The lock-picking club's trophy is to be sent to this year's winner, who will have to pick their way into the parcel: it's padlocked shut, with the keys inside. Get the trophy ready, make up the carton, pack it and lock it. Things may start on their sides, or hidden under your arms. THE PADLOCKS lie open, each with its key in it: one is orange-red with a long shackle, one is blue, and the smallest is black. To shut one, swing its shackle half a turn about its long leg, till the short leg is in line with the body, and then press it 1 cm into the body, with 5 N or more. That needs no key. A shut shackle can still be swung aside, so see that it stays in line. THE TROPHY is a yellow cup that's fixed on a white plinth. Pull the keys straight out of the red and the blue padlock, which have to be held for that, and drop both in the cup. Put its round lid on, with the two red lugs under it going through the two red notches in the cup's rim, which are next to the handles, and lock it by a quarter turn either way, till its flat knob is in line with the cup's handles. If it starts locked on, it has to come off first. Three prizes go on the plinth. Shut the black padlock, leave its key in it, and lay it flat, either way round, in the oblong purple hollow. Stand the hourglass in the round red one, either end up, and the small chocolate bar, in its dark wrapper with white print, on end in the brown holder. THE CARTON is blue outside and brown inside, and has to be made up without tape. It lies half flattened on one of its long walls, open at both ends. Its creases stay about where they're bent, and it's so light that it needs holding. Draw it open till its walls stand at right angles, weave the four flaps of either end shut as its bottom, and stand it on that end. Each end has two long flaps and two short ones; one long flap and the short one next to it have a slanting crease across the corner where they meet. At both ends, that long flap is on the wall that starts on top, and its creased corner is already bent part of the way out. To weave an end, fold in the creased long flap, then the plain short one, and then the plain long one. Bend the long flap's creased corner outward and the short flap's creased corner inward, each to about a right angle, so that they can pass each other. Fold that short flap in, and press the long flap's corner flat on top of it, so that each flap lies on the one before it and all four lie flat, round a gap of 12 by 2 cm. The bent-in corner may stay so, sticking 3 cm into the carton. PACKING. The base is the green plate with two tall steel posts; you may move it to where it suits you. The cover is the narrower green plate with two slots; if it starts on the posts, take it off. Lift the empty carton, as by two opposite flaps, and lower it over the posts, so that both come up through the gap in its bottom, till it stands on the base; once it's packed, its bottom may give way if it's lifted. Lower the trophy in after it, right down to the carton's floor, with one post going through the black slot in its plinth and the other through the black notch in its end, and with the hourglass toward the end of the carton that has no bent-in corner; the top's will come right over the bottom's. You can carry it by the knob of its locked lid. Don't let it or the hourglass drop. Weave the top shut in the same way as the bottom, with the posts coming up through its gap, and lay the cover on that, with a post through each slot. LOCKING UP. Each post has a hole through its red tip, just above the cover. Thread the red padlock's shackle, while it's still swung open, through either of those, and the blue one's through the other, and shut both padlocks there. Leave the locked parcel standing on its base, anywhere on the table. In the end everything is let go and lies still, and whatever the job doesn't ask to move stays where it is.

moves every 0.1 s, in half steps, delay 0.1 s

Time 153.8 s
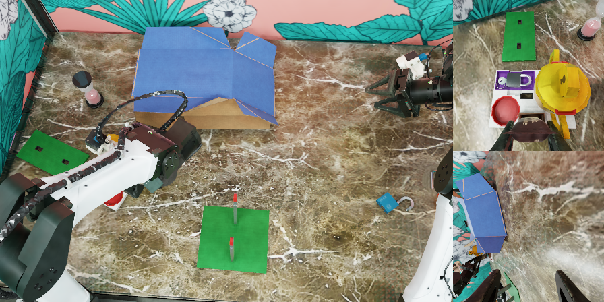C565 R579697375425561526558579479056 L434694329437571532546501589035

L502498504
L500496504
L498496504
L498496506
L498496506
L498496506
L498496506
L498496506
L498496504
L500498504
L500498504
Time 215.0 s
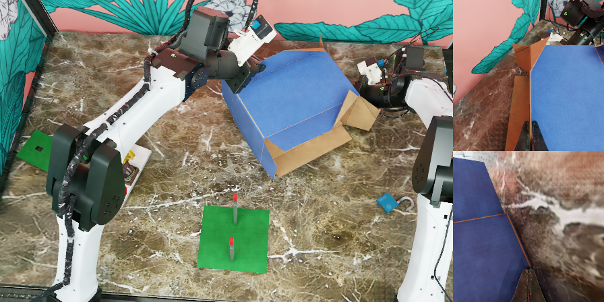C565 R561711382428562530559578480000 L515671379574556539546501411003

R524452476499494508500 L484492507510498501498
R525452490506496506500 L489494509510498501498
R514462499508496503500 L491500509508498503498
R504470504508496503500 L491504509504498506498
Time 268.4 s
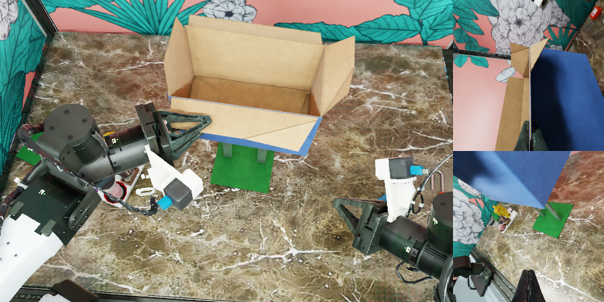C565 R538653296436547561573561531000 L489625320592507538498599485003

R492504499498494502500 L500512494
R494500498 L501512492
R496498500 L501512492
R496498500 L501512492
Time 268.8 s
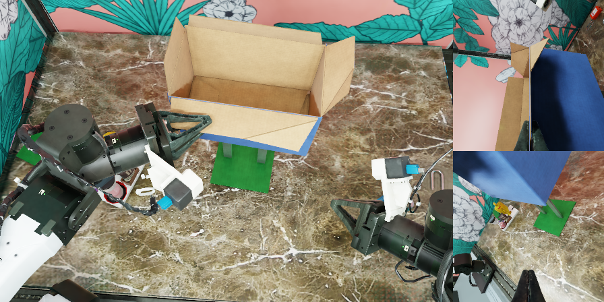C565 R538654296434547559572561531000 L489625320592507538498599485003

R496498500 L500512494
L500512494
L500512494
L500512494
L500514494
L500510494
L500504494
L500498496
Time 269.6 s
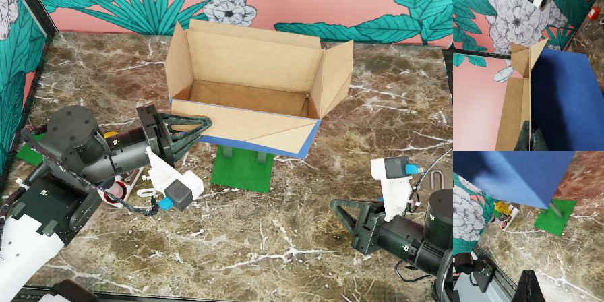C565 R538654296434547558572562532000 L489627320592508538498599483003

L500498496
L500498496
L500498496
L500498494
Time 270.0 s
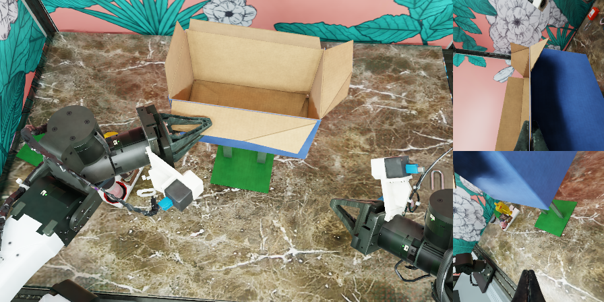C565 R537654296434547558572562532000 L489627320592508538498599483003

L500498496
L500500496
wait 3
R512504527517524483500 L500508496502502500498
R526508554532548468500 L500514496506502500498
R510524559539554455500 L496522500506502500498
R504530564543560449500 L492522503508500499498
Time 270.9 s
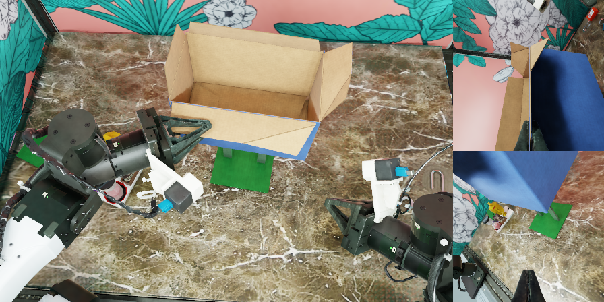C565 R535657297440549564578553533000 L489629320592508537498599483003

R494528555545556451500 L494524502510500497498
R491524549547554455500 L494526502514500497498
R491520539549546457500 L499554508510500497498
R486518531547538457500 L503580514508500499498
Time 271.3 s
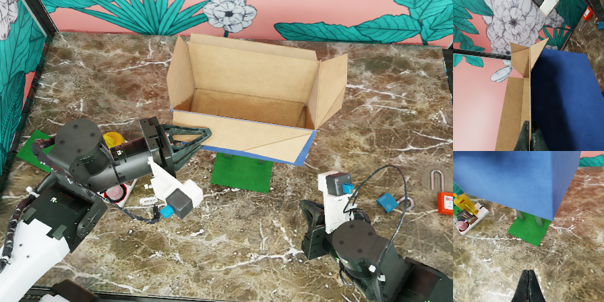C565 R527668300462552577593523530000 L489635319593507537499599484003

R492514523538530465500 L503592516508500499498
R497512516528520472500 L503592514508500499498
R509494513521516485500 L499578508514498497498
R515480513516514495500 L498564504518500495498
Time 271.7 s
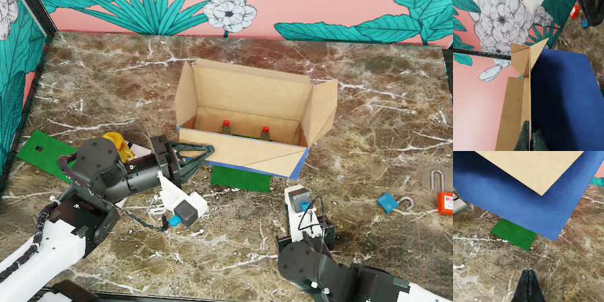C565 R521676301477548585597499526000 L489653320592510537497598481003

R511476509510508501500 L496568504516500495498
R504476504504502506500 L498576504514500497498
R504478504502500506500 L496568502510500499498
R504480502 L496556502508500499498
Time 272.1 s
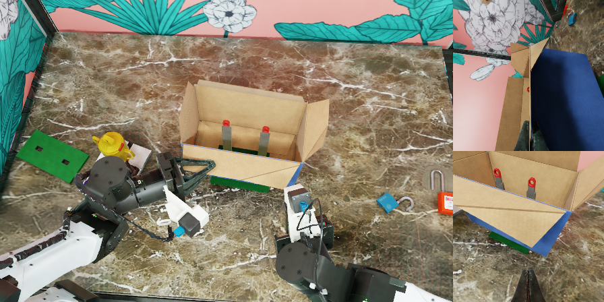C565 R521675302478545586597500525000 L489669319592511537496598480003

R506484502 L496536502508500499498
R508488503 L498530504506500500498
R508488505 L498522502
R510488505504504500500 L496518502
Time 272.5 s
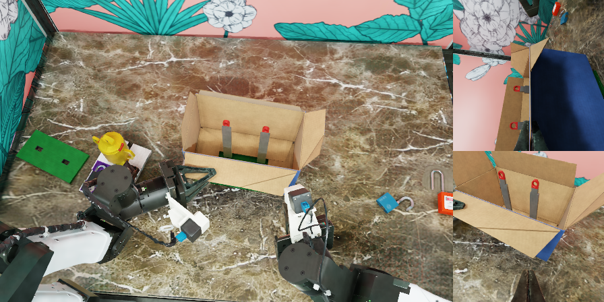C565 R520674301475545586596502527000 L489676319593510537497598482003

R510488505504506500500 L500502500502500502498
R510488505504506500500 L504490500502500500498
R510488505504506500500 L504490500
R510488505504506500500 L502492502
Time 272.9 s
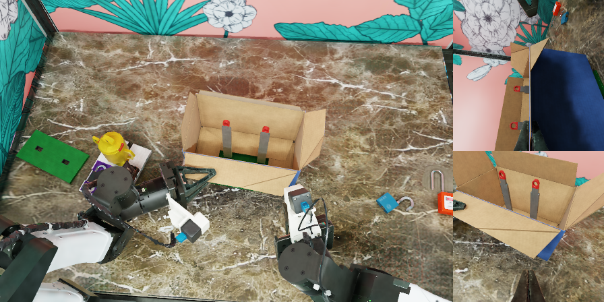C565 R520674301475545586596502527000 L489675319593509537498599483003

R510488505504506500500 L502500504
R510488505504506500500 L502506504
R510488505504506498500 L502506504
R510488505504506498500 L502506504
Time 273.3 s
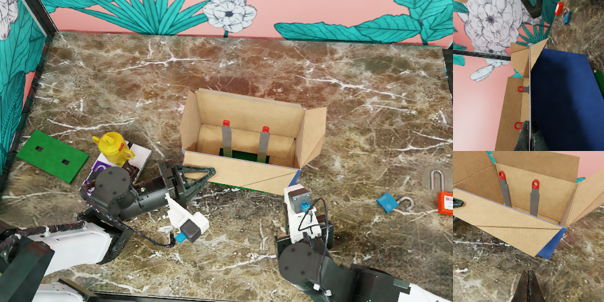C565 R520674301475545586596502527000 L489674319593507537498599484003

R508490505 L502506504
R506492504 L502506504
R506492504 L502506504
R506492504 L502504504
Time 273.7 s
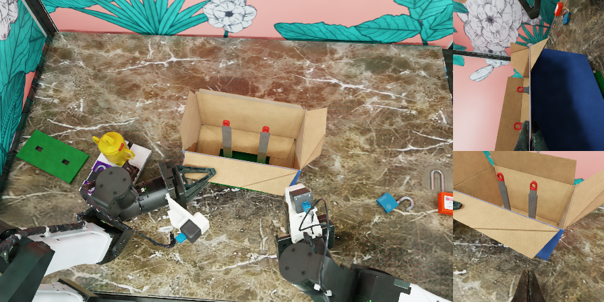C565 R521674302476545586597501526000 L489674319593508537498599484003

R506492504 L502502504
R504492504 L500500504
R504492504 L500500504
R504492504 L500498506
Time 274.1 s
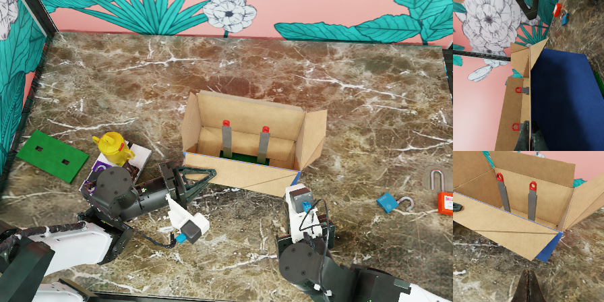C565 R521674302477545586597501526000 L489675319593509536497598483003

R504492502 L500498506
R504494502 L500498506
R504492502 L500498506
R502492502 L500498506
R502492502 L500498506
R502494502 L500498506
R502494502 L500498506
R502494502 L500498506
R502494502 L500498504
R502494502
R502494502
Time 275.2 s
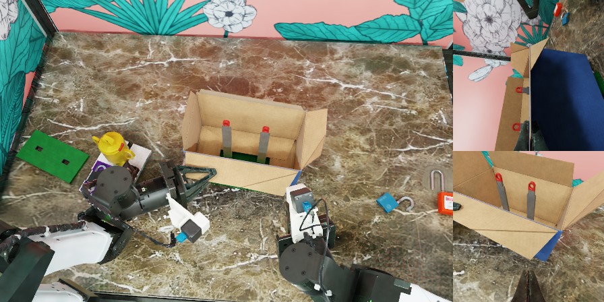C565 R521674302477544587597501525000 L489675319593509536498599483003

R500494502
R500494502
R500496502
hold
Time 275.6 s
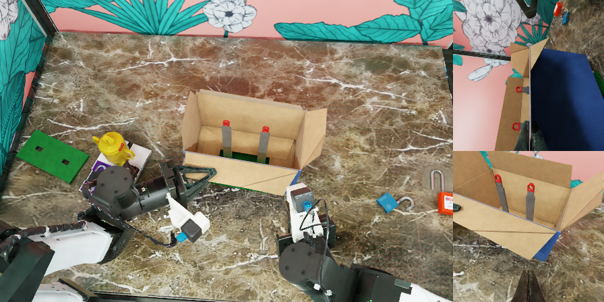C565 R522673302478544587597500525000 L489675319593509537497598483003

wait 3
R477500518500496506500 L500508502500500502498
R456502537499494512500 L500516502498500504498
R453522549499494512500 L500516502
R455538549499490510500 L500514502
R463538545501490508500 L500502500498500500498
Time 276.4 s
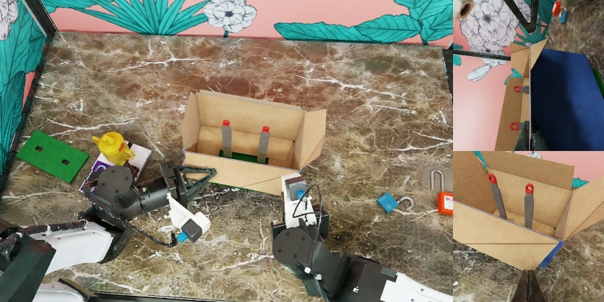C565 R520676308480545587598501522000 L489676319592510537496598483003

R469540542500490506500 L500492500502500498498
R476534532498490500500 L500492500
R481528521496492498500 L500492498
R491524509496492494500 L502492494
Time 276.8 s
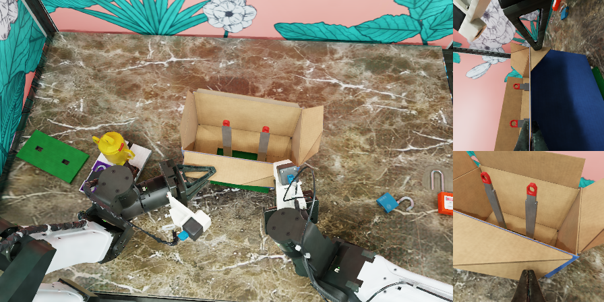C565 R517680315480545587598501522000 L489676320591510539496598483003

R496522502495496492500 L503492492500506496498
R510508473495496492500 L503492492500506496498
R522498444495498492500 L503492492500506496498
R526460444491498491500 L501492492500506496498
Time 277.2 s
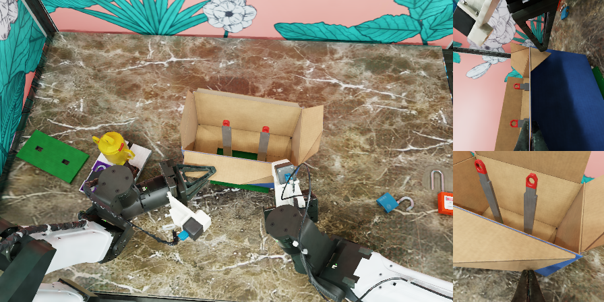C565 R518682315481547586597498523000 L489676320591510539496598483003

R527436454487500491500 L501492492
R515432487475500488500 L502492494
R500434506467496488500 L504492494
R500444528459498487500 L502492494
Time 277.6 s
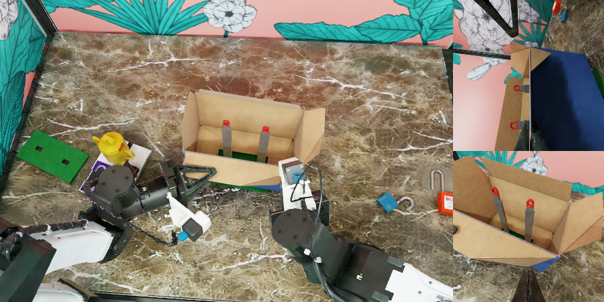C565 R519666311480549585597499523000 L489676320592510538496598483003

R501458540451498487500 L502494496
R498472562447500488500 L502494496
R497482576445500492500 L502492496
R490518591452502497500 L502494496
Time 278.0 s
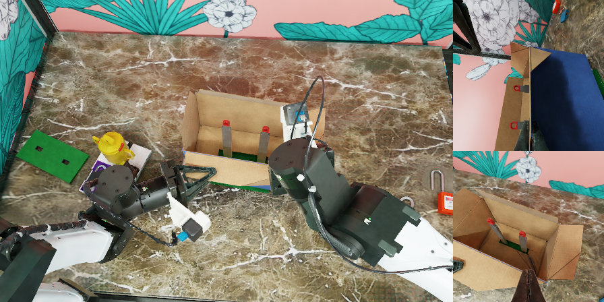C565 R519650324486561578598500517000 L489676320592510538497598483003

R485548597458502501500 L500494496
R481598571468498500500 L502494496
R479626552476496502500 L502492496
R483616537484494501500 L502492496
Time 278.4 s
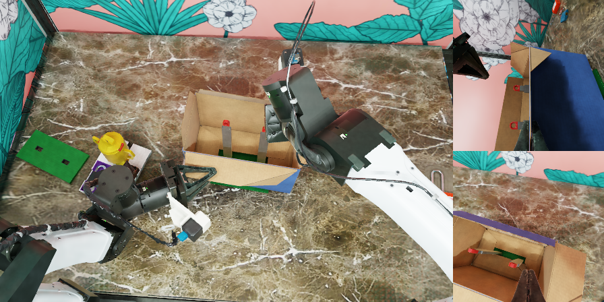C565 R520655342492574567599502510000 L489676320592510538497598482003

R483596545488492503500 L500492498
R490554555490492503500 L500494498
R498524554492492501500 L502492496
R498498564498494502500 L502492496
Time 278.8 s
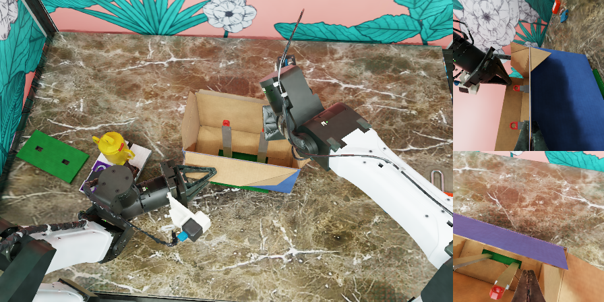C565 R521668349494579562600500510000 L489676320592510537497598482003

R501488568502494502500 L502494496
R504494556502496502500 L500494496
R505498542504496502500 L500496494
R499504520500496500500 L500498494
